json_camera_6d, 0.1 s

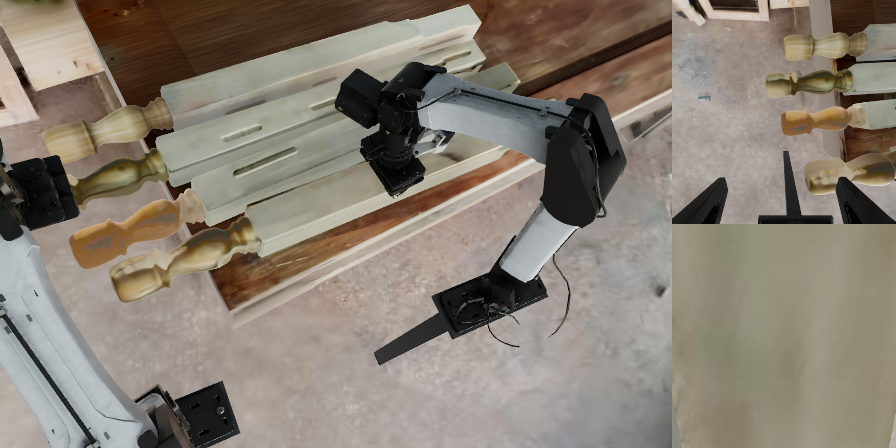R 92 -77 948, -1 39 92, 50 80 -34, 56. L -350 -24 590, -33 -6 94, 90 -32 29, 79. Camera 896, 18 -37 -91
{"right": {"position": [0.092, -0.077, 0.948], "rotation": [0.869, -0.452, 0.202, 0.495, 0.800, -0.338], "gripper": 0.056}, "left": {"position": [-0.350, -0.024, 0.590], "rotation": [-0.282, -0.947, -0.155, 0.902, -0.317, 0.294], "gripper": 0.079}}

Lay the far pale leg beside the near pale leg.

{"right": {"position": [0.099, -0.101, 0.935], "rotation": [0.882, -0.452, 0.132, 0.470, 0.846, -0.252], "gripper": 0.016}, "left": {"position": [-0.350, -0.024, 0.590], "rotation": [-0.282, -0.947, -0.155, 0.902, -0.317, 0.294], "gripper": 0.078}}
